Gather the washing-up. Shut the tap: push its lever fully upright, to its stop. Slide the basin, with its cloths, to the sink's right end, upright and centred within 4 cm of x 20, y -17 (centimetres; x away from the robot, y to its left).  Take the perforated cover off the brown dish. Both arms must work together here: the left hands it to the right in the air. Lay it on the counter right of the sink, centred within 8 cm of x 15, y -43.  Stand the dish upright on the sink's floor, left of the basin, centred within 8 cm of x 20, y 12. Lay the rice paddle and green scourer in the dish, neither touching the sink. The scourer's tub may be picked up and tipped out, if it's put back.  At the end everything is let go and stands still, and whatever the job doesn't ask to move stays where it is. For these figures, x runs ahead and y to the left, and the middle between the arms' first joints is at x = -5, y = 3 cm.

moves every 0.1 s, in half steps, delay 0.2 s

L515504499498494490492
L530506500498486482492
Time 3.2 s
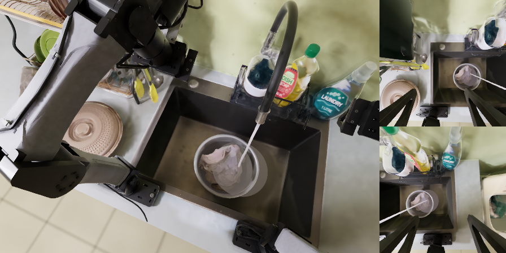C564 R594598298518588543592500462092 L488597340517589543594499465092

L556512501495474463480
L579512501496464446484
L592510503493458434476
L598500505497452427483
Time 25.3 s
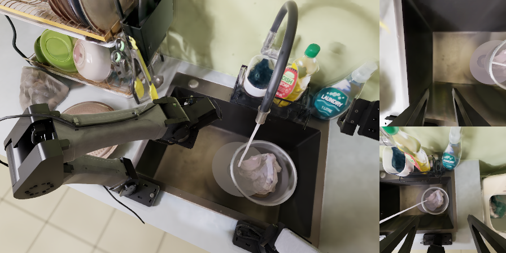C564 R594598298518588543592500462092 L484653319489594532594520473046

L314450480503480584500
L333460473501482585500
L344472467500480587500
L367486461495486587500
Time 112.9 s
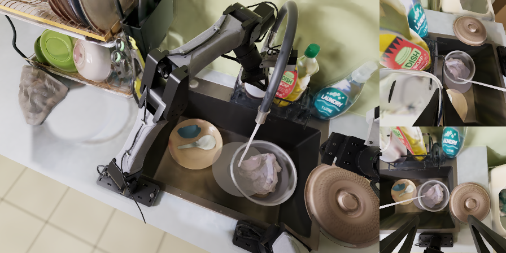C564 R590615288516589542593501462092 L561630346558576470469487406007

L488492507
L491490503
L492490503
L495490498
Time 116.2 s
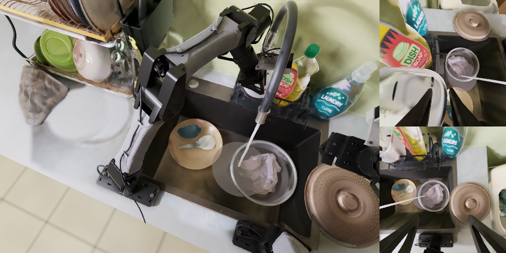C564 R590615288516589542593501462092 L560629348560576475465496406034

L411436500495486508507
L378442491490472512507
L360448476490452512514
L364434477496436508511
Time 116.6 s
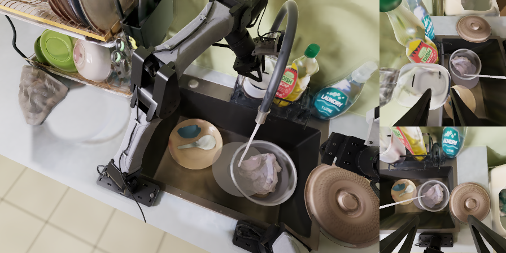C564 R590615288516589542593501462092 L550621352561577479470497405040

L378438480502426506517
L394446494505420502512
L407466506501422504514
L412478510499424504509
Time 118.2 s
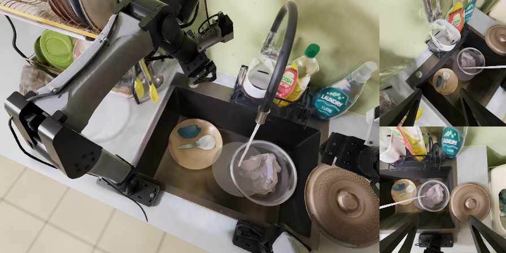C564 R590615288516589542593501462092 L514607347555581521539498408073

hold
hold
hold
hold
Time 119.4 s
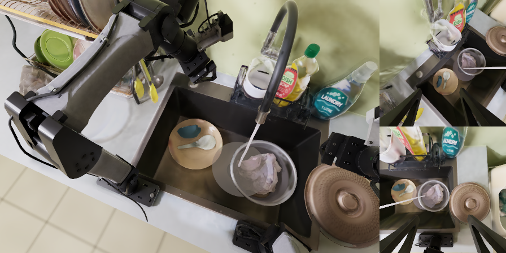C564 R590615288516589542593501462092 L514607347555580522539498408073

done
